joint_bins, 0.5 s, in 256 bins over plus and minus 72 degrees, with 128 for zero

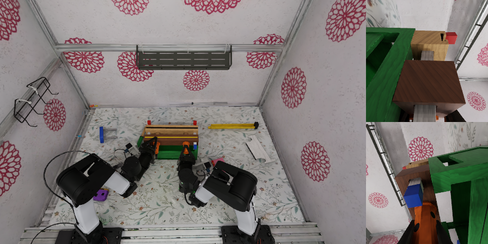R joints 56 111 32 78 57 103, 332 -64 141, 100 -2 0, 1 22 -98, 26. L joints -35 108 26 81 -12 -91, 373 80 144, 92 -40 -1, 1 0 100, 44. Camera -117 -51 881, 64 0 -77, -1 -100 -1

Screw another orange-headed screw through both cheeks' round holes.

130 126 127 127 129 127 54 128 128 128 128 128 128 111
